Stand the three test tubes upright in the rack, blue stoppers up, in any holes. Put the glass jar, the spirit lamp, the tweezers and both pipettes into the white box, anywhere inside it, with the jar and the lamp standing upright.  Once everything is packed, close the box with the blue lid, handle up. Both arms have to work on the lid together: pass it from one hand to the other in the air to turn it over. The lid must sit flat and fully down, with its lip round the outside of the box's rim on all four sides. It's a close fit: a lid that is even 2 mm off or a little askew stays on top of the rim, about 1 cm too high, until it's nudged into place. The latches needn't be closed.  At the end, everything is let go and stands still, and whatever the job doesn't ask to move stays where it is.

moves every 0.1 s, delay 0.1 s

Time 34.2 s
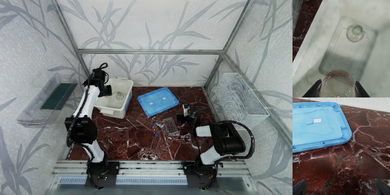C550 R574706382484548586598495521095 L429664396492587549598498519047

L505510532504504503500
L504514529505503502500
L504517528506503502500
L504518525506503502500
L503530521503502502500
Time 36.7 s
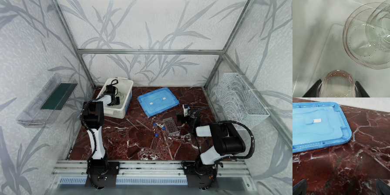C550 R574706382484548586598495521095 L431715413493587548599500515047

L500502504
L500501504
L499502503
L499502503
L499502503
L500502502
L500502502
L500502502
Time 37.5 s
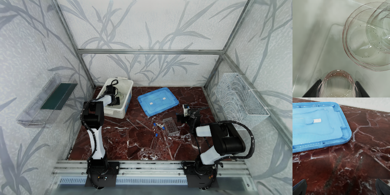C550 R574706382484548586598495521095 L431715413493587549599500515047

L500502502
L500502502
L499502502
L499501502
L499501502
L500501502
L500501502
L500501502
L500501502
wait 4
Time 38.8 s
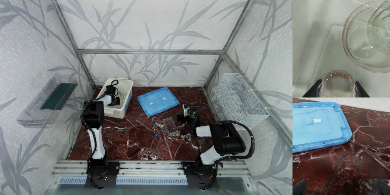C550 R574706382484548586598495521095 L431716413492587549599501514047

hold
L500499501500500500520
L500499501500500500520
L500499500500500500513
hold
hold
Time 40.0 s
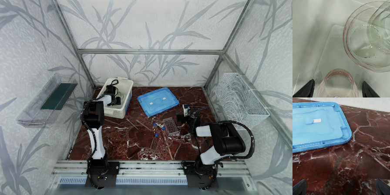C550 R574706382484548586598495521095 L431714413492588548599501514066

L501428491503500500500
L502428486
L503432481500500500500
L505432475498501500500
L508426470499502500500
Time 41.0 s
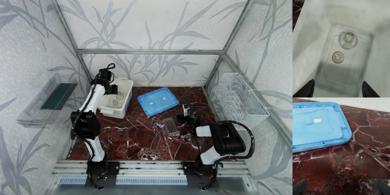C550 R574706382484548586598495521095 L435667402494585552600503508066

L521487451494512500500
L523494450493513499500
L526498447493514499500
L520496460495510499500
L520496460496511499500
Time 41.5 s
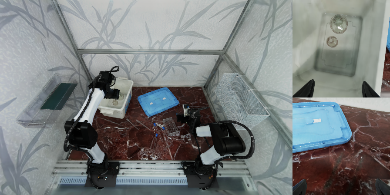C550 R574706382484548586598495521095 L442663387498587549600505494066

L520496458496511499500
L523499450494513499500
L518497460495510499500
L518499460495511498500
L519504457494511499500
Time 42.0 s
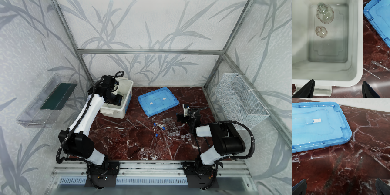C550 R574706382484548586598495521095 L449661375504588547598506481066

L522508449493513499500
L524508447494514499500
L522510448494513499500
L521513450494512499500
L520518453493512500500
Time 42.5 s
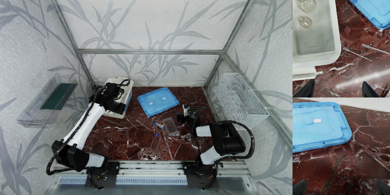C550 R574706382484548586598495521095 L457664360509590542594507466066

L519522454493511500500
L518524455493510500500
L512517466495507499500
L511517469496506498500
L513520469496505498500
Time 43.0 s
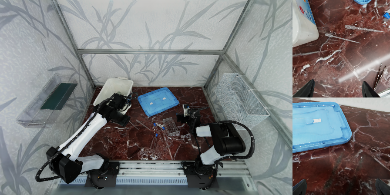C550 R574706382484548586598495521095 L464672345513593534587506450066

L517526464496507498500
L513519472497505498500
L512518474498504498500
L513519473498504498500
L515525466497506499500
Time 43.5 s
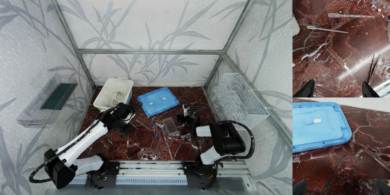C550 R574706382484548586598495521095 L470681334517594529580504441066

L510520474497504499500
L510519475498503499500
L511521474498503499500
L514526467497506499500
L509520475497503499500
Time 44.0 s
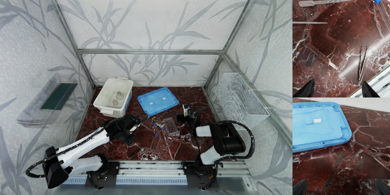C550 R574706382484548586598495521095 L476690322519595524572503431066

L508517478498502499500
L509515480498501499500
L508517478498502500500
L505516481498501500500
L503514485
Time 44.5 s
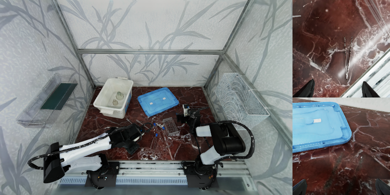C550 R574706382484548586598495521095 L481697313521596520566501425066

L500510490498499501500
L499510493
L497511495
L496514494
L496514494
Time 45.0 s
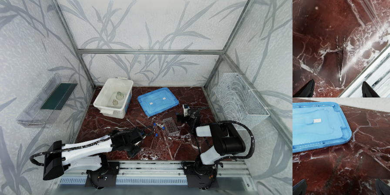C550 R574706382484548586598495521095 L483700310523596519565500424066

L497513494498499502500
L497512494
L496510495
L495507495
L495505496
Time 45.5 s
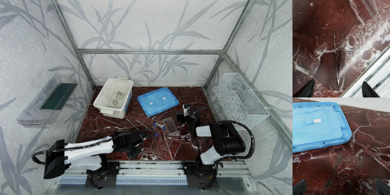C550 R574706382484548586598495521095 L483703309523596518564500423066

L495505496
L494505496
L494505496
L494505496
L493505496
L493505496
L493505496
L493505496
L493505496
L494504496
L495503497
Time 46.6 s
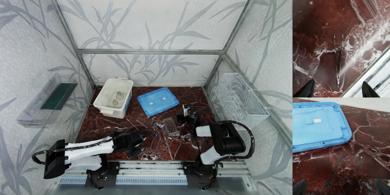C550 R574706382484548586598495521095 L483704309522596518565499424066

L496501497
L496501497
L497501498
L497501498
L496501498
L497501498
L497501498
L496501498
L496501498
L497501498
L499513500500500501468
L500523502500500501468
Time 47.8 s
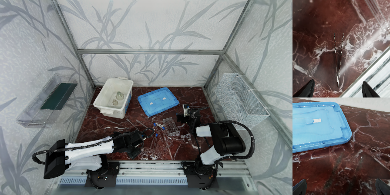C550 R574706382484548586598495521095 L483704309522596518565499424066

L502527503500500501484
L505522505
L509516507502500497500
L509513506502500496500
L507512506501500497500
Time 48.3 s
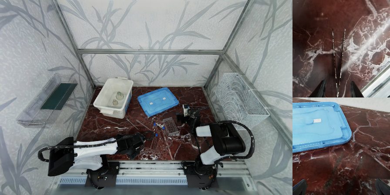C550 R574706382484548586598495521095 L482714309519597517565500424035

L506509505
L506508505
L505508503
L503509503
L503509503
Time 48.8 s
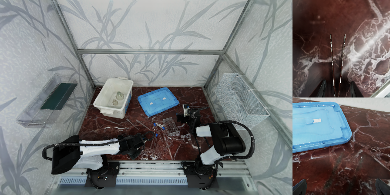C550 R574706382484548586598495521095 L484718310521596517566500425035

L502506503
L502504502
L499504500
L498504499
L497504499
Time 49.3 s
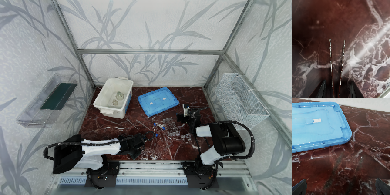C550 R574706382484548586598495521095 L485719311522596519566499425035

L497504499
L497504499
L497504499
L497504499
L497504499
L497504498
L497504497
L496504497
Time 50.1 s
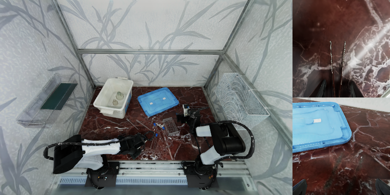C550 R574706382484548586598495521095 L485719311523595519565499424035

L497504497
L497504497498500502466
L496504497498500502466
L496504496498500502487
L496504495498500502491
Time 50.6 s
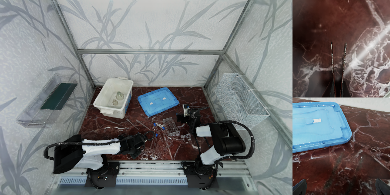C550 R574706382484548586598495521095 L485719312523595520566500425011

L497504495497500502491
L497504495497500501491
L496504495497500502491
L497504495497501502491
L497504495497501502491
L497504495497500501491
L497504495497500501491
L497504495497500502491
L497504495
L497504495
L497504495497500501491
L497504495497500502491
L497504495497500502491
L497504495497500502491
L497504495497500501491
L495487494497500501491
L493470493497500502491
L492454505498498501491
L497442521499496499491
L494439535500494498491
L488443538500495500491
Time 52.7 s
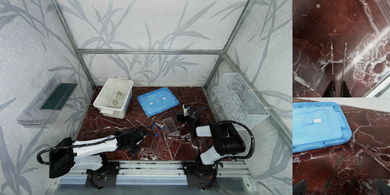C550 R574706382484548586598495521095 L484707317522595521569500428011

L482447538500496500491
L480449537500497500491
L476451536500497500491
L474451534500497500491
L469450531501498500491
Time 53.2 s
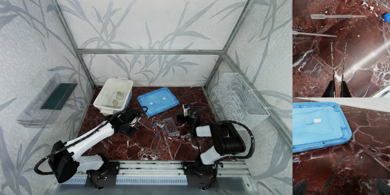C550 R574706382484548586598495521095 L476688336519594527579501439011

L467450529501498500491
L465452527502498499491
L466454527502498499491
L471462525501500499491
L477467525501501498491
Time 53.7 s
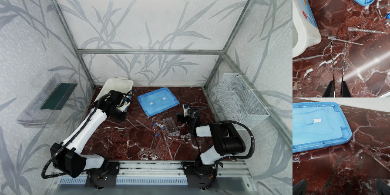C550 R574706382484548586598495521095 L460671352515594532585504448011

L483474521500502498491
L485478524500501497491
L486479528501501497491
L488480529502501496491
L489484532502501496491
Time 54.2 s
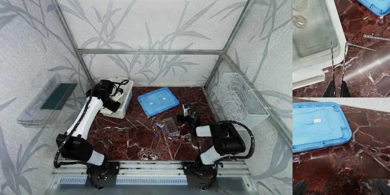C550 R574706382484548586598495521095 L450665365514594531588503452011

L490486534502501495491
L490488536502501495491
L490494537502501495491
L491498536502501496491
L493498530502501496491
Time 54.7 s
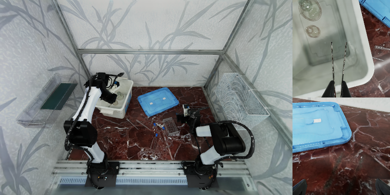C550 R574706382484548586598495521095 L443666380515594530589501454011

L494504530502501496491
L494508530502500496491
L497505525503501497491
L500511524503501497491
L502515522504501498491
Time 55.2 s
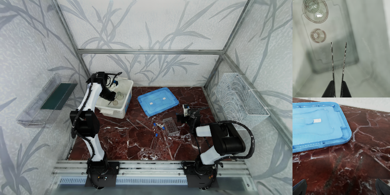C550 R574706382484548586598495521095 L438675390516595525590497456011

L502513520504501498491
L504523516
L505530513501501499491
L506531511
L507532513501500500491
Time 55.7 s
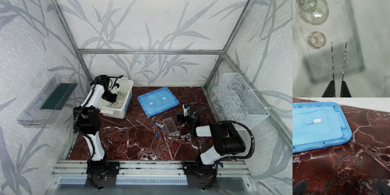C550 R574706382484548586598495521095 L438686394516596524590496456011

L507533513501500501491
L506530513
L508532512501500501491
L508530511501500501491
L507526512
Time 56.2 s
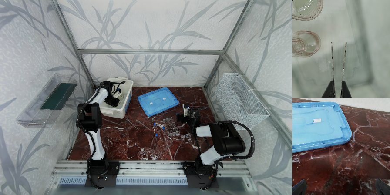C550 R574706382484548586598495521095 L439702395515597520589496455011

L506517510502499501491
L505512509
L505509509502499501491
L506511507
L506511506
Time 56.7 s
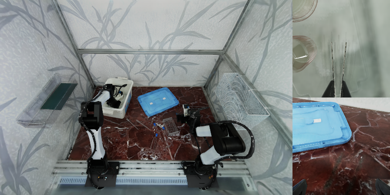C550 R574706382484548586598495521095 L439711397513597519589497455011

L506509504
L505506504
L505505505
L505506504
L505506504
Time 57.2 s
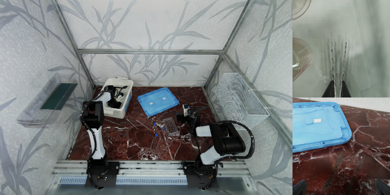C550 R574706382484548586598495521095 L440715397513597519589497455011

L505503503
L505500504
L505498504
L505498503
L505498502
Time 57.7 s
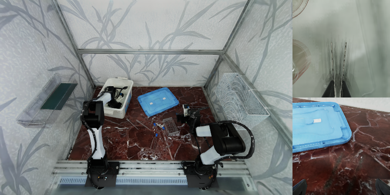C550 R574706382484548586598495521095 L440717398513597519589497455011

L505498502
L505498502
L505497502
L505497502
L505498502
L505497502
L505498502
L505497502
L505497502500499500517
L505497502500499500517
L505497502500499500513
L505497502
L505497502
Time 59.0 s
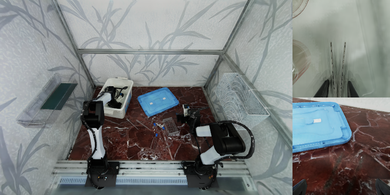C550 R574706382484548586598495521095 L440717398513597520589497455026

L504497502
L502497502
L500496503
L500496503
L500496502
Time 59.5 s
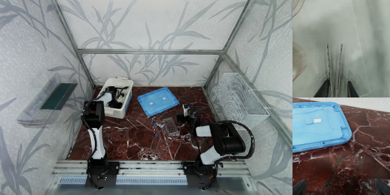C550 R574706382484548586598495521095 L441717398513597519590497456026

L500497502
L500497501
L500497501
L500497501
L500497501
L500497501
L500497501
L500497501
L500498501
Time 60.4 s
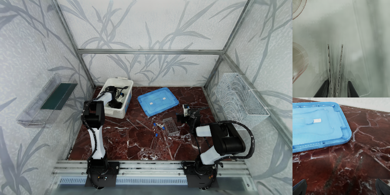C550 R574706382484548586598495521095 L441717398513597519590497456026

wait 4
L499480500501500499500
L498461499
L496439497504500498500
L494422494506500497500
L494411489508501496500
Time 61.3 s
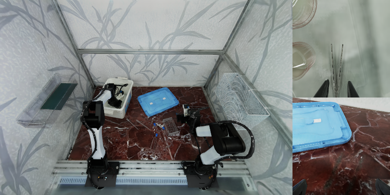C550 R574706382484548586598495521095 L441708399513597520590497456026

L494408488508501495500
L498417484507503496500
L504428480505506496500
L515443476503510498500
L522451475502513499500
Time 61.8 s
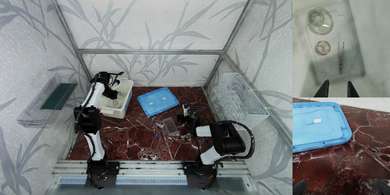C550 R574706382484548586598495521095 L439677398515594531589501455026

L531462475502516502500
L540468475503519503500
L532477479503515503500
L529481482504515505500
L529483484505516506500
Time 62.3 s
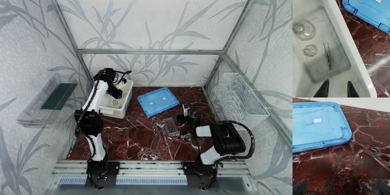C550 R574706382484548586598495521095 L452668390518594527579503439026

L527484486505515506500
L533483485506517507500
L534482485506518507500
L529482486506516506500
L530485485505518506500
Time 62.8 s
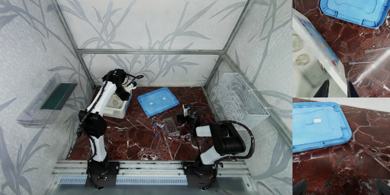C550 R574706382484548586598495521095 L467666385516595525564509424026

L530490485504519507500
L522492488504516506500
L522499488503518505500
L521506488501520505500
L520513487500523505500
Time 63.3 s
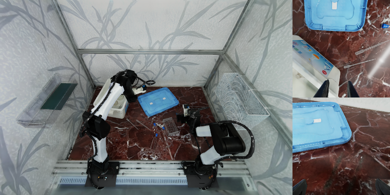C550 R574706382484548586598495521095 L479663380516595525544516412026

L518520486498526504500
L514528487496528503500
L511530489496528500500
L511532490496529498500
L512534490496530496500
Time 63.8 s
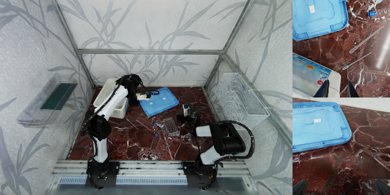C550 R574706382484548586598495521095 L484671374516597516515513402026

L512533490496531495500
L512533490496531494500
L512535489496531495500
L512538488495530495500
L511540488494530495500
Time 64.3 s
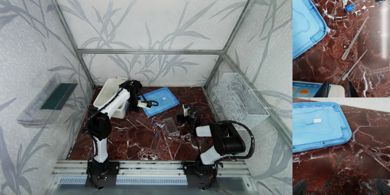C550 R574706382484548586598495521095 L486683370520598503481507402026

L510538488494529495500
L509528490495522495500
L508524489495520495500
L508521488495518496500
L507521487494517496500
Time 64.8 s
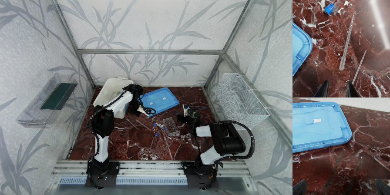C550 R574706382484548586598495521095 L488694368521598493455503411026

L506520486494514497500
L504518488495510497500
L504516489495507497500
L504516490495505497500
L504517490495504497500
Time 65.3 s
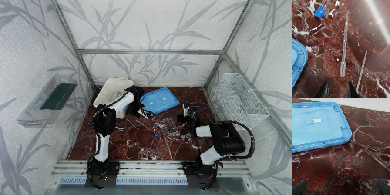C550 R574706382484548586598495521095 L489699367520597490444503417026

L503518489495504497500
L503515489495504497500
L503512490495503497500
L503509491495502497500
L503508490495502497500
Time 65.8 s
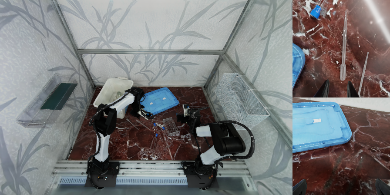C550 R574706382484548586598495521095 L490701367520597489442503419026

L503508490495502498500
L502508489495502498500
L502508490495502498500
L502508490495502498500
L502508490495502498500
L502508490495502498500
L502508490495501498500
L502507491496501498500
L501504493497501498500
L502502496
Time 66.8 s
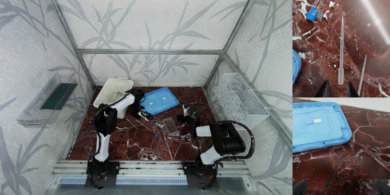C550 R574706382484548586598495521095 L490703366521597486441501419026

L501501496
L501501497
L501501497
L501501497
L501501497
L501501497
L500501497
L500501497
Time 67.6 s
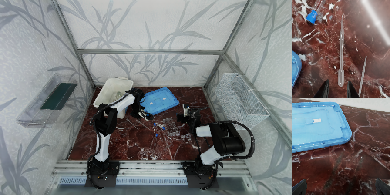C550 R574706382484548586598495521095 L490703365522596485441502420026

L499501498
hold
hold
L501513498499500500508
L503523496499500500508
L503527496499500500505
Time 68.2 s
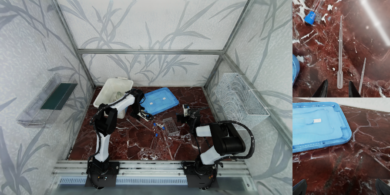C550 R574706382484548586598495521095 L490705364522596484440501420032

L505525499
L506520502
L506516503
L505514502
L504512502
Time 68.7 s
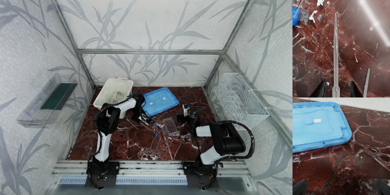C550 R574706382484548586598495521095 L491714363522596483439500421034

L503510502
L503510501
L503510501
L503510500
L502507500
